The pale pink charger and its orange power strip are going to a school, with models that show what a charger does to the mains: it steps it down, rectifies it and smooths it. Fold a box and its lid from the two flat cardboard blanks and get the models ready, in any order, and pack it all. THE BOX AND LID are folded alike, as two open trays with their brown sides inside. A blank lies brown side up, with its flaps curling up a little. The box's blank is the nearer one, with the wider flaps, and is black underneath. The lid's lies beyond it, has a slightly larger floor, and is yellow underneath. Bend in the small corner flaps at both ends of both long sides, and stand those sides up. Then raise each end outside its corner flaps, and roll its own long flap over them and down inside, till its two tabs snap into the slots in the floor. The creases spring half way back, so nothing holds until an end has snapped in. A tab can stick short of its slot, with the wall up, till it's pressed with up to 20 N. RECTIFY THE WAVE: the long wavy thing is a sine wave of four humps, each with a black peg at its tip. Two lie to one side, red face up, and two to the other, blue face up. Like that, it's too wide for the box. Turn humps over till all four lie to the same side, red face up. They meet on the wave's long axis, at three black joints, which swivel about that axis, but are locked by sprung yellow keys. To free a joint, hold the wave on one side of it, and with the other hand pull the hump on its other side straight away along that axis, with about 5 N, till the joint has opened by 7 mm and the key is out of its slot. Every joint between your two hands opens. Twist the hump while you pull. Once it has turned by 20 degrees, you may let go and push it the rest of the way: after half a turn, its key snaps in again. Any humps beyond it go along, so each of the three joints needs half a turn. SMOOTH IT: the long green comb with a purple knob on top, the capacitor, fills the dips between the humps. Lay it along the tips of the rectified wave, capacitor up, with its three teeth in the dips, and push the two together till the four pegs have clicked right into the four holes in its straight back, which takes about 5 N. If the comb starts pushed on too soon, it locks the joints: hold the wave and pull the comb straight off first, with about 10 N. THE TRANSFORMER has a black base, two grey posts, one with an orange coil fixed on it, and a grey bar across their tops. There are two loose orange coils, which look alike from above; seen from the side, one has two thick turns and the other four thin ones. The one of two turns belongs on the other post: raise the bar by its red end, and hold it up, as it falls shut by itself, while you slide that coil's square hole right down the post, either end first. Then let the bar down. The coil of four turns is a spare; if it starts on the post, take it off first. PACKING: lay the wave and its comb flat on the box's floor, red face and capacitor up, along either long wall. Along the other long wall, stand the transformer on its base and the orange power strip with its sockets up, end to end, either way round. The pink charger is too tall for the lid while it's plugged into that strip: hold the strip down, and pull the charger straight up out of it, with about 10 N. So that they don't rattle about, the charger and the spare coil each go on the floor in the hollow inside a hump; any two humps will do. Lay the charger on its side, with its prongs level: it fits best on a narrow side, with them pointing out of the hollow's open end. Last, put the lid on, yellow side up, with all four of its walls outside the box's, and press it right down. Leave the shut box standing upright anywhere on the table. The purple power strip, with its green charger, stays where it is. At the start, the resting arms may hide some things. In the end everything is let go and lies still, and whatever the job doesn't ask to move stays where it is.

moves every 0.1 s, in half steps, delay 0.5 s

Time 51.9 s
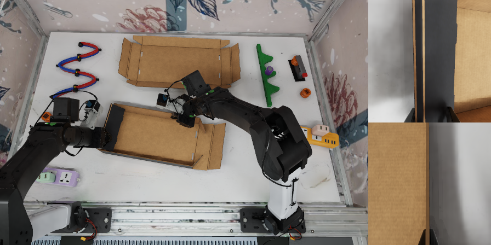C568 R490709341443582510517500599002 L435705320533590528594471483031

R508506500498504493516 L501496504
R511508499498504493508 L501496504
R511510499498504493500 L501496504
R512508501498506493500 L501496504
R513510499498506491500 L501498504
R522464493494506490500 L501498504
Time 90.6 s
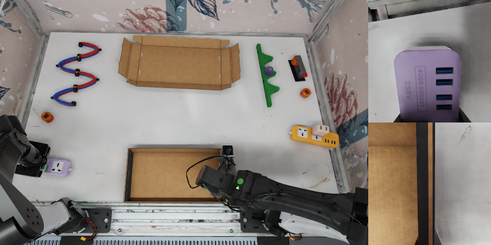C568 R532710287501594534600499500008 L382710298479598501514502599048

L501502502501500496525
L501500502501500496525
L501500502500500498517
hold
hold
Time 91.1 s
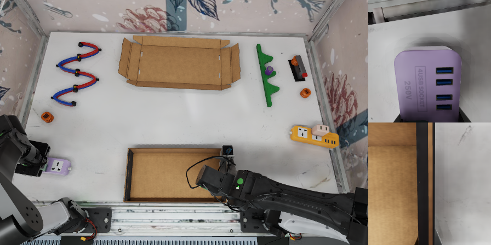C568 R532710287501594534600499500008 L381711299478598502514502599048

hold
L505472497499500498500
L508444492497500495500
L508420492
L506408493
L508412485498498500500
L511418480496498501500
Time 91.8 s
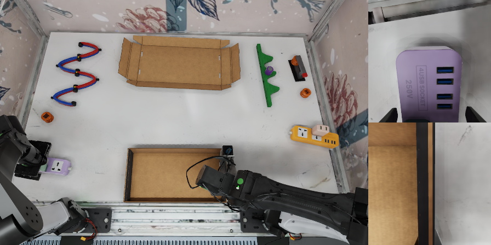C568 R532710287501594534600499500008 L381711299479598501514502599071

L517428473497498503500
L520434472498498508500
L517454473499498506500
L513468483
L507482489
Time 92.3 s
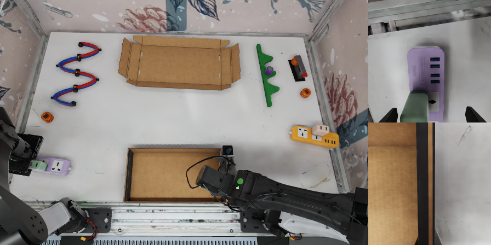C568 R532710287501594534600499500008 L381697300478598503514500599071

L504488493
L503488497
L500488498
L500488498
L500488498
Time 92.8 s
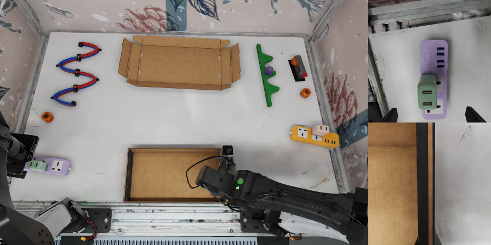C568 R532710287501594534600499500008 L383689296477597503514500599071

L500488498
L500488498
L500488498
L500488498
L500488498
L498490500
L498494501
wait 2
